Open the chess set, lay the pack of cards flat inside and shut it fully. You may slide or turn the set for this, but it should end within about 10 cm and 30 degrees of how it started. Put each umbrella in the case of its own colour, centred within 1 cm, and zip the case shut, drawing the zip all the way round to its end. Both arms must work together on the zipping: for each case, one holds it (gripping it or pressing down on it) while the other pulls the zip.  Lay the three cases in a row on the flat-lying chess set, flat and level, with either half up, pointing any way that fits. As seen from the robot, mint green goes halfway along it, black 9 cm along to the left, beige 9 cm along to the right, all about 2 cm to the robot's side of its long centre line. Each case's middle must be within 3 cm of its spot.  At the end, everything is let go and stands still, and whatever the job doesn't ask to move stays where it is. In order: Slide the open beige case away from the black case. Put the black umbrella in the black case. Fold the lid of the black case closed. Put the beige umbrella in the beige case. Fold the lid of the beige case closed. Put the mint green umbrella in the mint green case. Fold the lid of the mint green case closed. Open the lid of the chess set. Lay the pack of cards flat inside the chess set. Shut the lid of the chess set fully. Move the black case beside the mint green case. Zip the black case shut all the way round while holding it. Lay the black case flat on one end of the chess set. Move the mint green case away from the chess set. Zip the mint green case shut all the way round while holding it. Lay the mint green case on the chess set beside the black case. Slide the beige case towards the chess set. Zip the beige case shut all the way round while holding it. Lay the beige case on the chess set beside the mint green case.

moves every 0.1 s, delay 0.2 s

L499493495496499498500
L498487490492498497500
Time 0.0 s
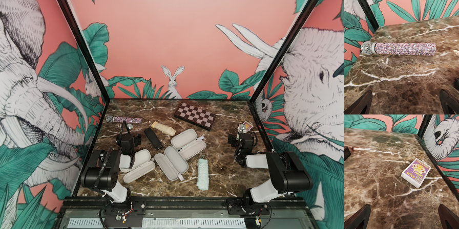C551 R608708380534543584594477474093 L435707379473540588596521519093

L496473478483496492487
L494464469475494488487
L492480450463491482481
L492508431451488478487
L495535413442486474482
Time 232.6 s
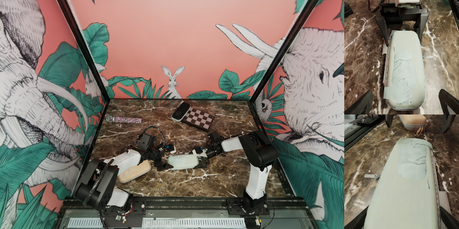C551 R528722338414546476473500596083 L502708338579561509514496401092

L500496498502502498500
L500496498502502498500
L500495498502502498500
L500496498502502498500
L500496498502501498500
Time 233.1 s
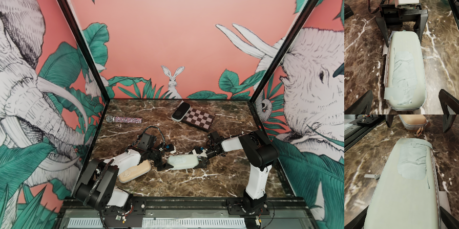C551 R528722338414546476473500596083 L502708338579561509514497401092

L500496498502501498500
L500496498502501498500
L500495498502501498500
L500495498502501498500
L500495498502501498500
L500495499502501498500
L500495499502501498500
L500495499502501498500
L501495499502501498500
L501495499502501498500
L501495499502501498500
L501495499502501498500
L505504499502501498500
L510513500502501498500
L513522501502501498500
L515527502
L513524504503499498500
L512520507504499498500
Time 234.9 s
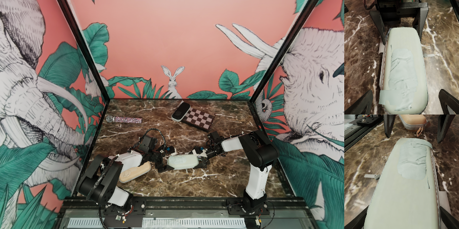C551 R528722338414546476473500596083 L504715336579560506512495401092

L510516510505498498500
L509515509504498499500
L506509508504498499500
L504504506503498500500
L501503503501498501460
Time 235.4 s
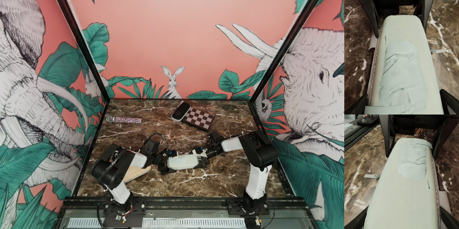C551 R528722338414546476473500596083 L508723337581558508511497401092

L500503501501498501460
R500501498 L500503502501498502460
R500501498 L500503502501498502460
R500501498 L500503502500498502460
L500503502
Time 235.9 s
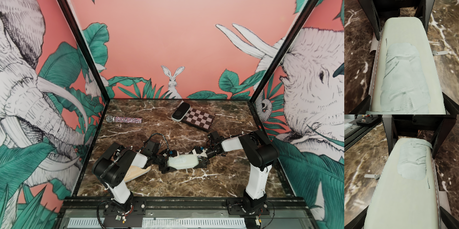C551 R528722339414546476473500596083 L508723337581558508511498401080

R500501498 L500503502
R500501499500500500514 L499503503500498502490
R500501499500500500512 L499504503500497502490
R500501499500500500511 L499504503500497502490
R499498499 L499504503500497502490
R502490499 L499504503500498502490
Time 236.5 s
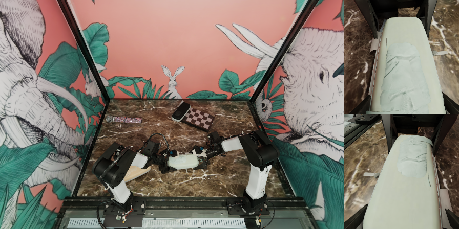C551 R529723339415547477474501596093 L508723337581558508511498401080

R504481499 L499504503500498502490
R510462500 L499504503500498502490
R514444502501499503500 L499504503500498502490
R510437500498501501500 L499504503500498502490
R503437496495502499500 L498504502500498502490
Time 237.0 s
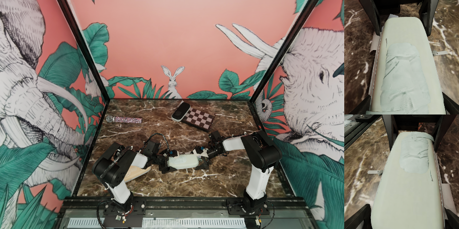C551 R534718339419554478477506597093 L508723338581557508511498401080

R494453487487507490489 L498504502500498502490
R487466482479512481489 L498504502500498502490
R483476480476520477485 L498504502499498502490
R482479483478528475491 L498504501499498502490
R483482487481535476487 L498504501
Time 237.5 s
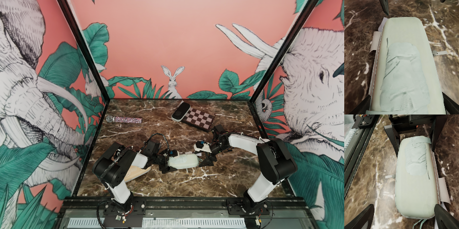C551 R534710333434571474496531595076 L508723338581557509512499401080

R482482490484540477491 L497504501
R481484493488545481486 L497504501
R480484494493550485491 L498504501
R479486495497553491487 L498504501
R479491496499555496491 L497504501
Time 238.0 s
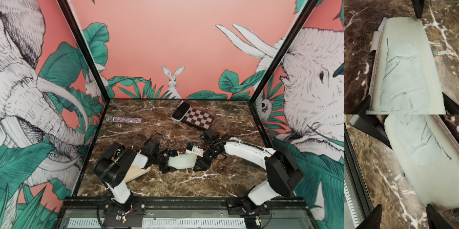C551 R531712326457589484548538579057 L508723338581557509512499401080

R477495499502554503488 L497504501
R474496502504552508493 L497504501
R473491506505540512494 L497504501
R472485510506530515500 L498504501
R473480512505518516500 L498504501
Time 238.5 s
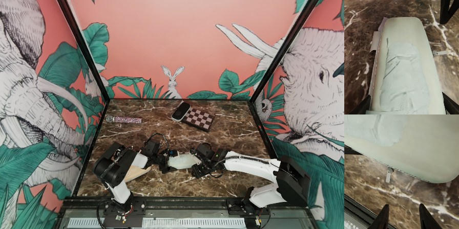C551 R532718321473596510592522532040 L508723338581557509512499401080

R474480508504508515500 L498503500
R474479505503502515500 L498503501
R474480503503498515500 L498503501
R474480502502496514500 L498503501
R474480501502495514500 L498503500
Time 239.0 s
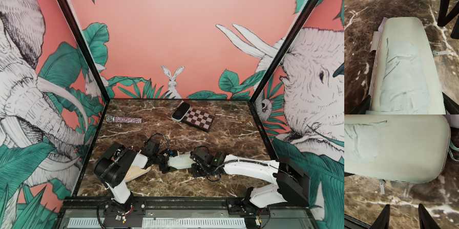C551 R532718324475595517596522519039 L508723338581557509512499401080

R475480501502495514500 L498503500
R475480501502495514500 L498503500
R475480501502495514500 L498503501
R475480501502495514500 L498503501
R475480500502495514500 L498503500
R476482500502495513500 L498503500
R480486499501496510500 L498503500
R483489499500496508500 L498503500
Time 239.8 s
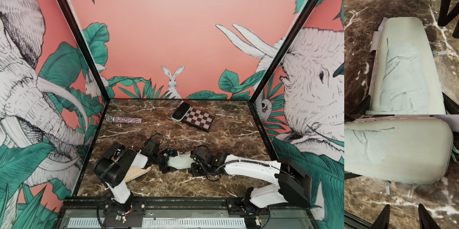C551 R530716324470594518594527520039 L508723338581557509512499401080

R485490499500496508500 L498503500
R485490499500496508500 L498503500
R485490499500497507500 L498503500
R486490499500497507500 L498503500
R486491499500497507500 L499503500
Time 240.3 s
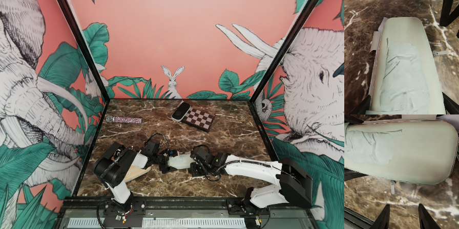C551 R529716324469593518594528520039 L508723338581557509512498401080

R486490500500497507500 L499503500
R486490500500497507500 L499503500
R486491499500497507500 L498503500
R486491499500497507500 L498503500
R486491500500497507500 L498503500
R486490500500497507500 L499503500
R485493498501499507507 L499503500
R483495497501501507507 L499503500
R482497495501503507500 L498503500
R485498497500503506500 L498502500
R488499499500502505500 L498503500
R490498501500501504500 L499503500
R491499501500500504500 L499503500
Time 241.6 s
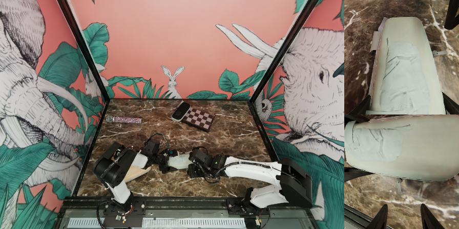C551 R527715323467592520594530517046 L508723338581557509512498401080

R491499500500499504500 L499503500
R491499500500499504500 L499502500
R491499500500498504500 L498502500
R491499500500498504500 L498503500
R491499499500498503500 L498503500
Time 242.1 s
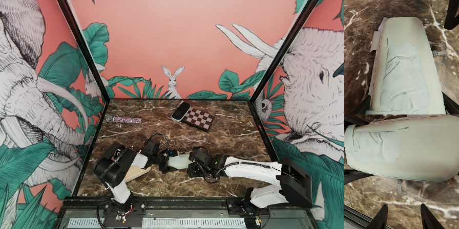C551 R527715323467592520594531516046 L508723338581557509512498401080

R491499499500498503500 L499503500
R491499499500498503500 L499503500
R491499499500498503500 L499502500
R492499500500498503500 L499503500
R492499500500498504500 L499503500
R491499500500498504500 L498503500
R491499500500498504500 L498503500
R491499500500498504500 L498503500
R491499500500498503500 L499503499
R492499500500498503500 L499502500
R492499500500498503500 L499502500
R491499499500498503500 L499503500
R492499499500498503500 L499503500
R491499499500498503500 L498503500
R492499499500498503500 L498503500
R492499499500498504500 L499503500
R492499499499498504500 L499503499
R489505502499496504500 L499502500
R486509504500495504500 L498503500
R486510504499494504500 L498502500
R486510503499494504500 L499502500
R485508503500495505500 L499503500
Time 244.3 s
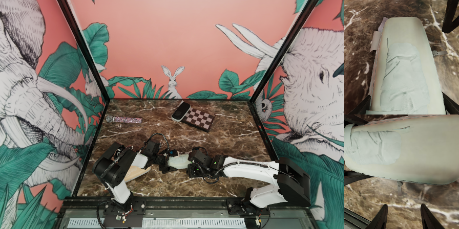C551 R526718323467592520594529517046 L508723338581558509512498401080

R485508502500495505500 L499502500
R487507501500496505500 L498502500
R487506501500496505500 L498502500
R486506501500496505500 L498503500
R486507501499496504500 L499502500
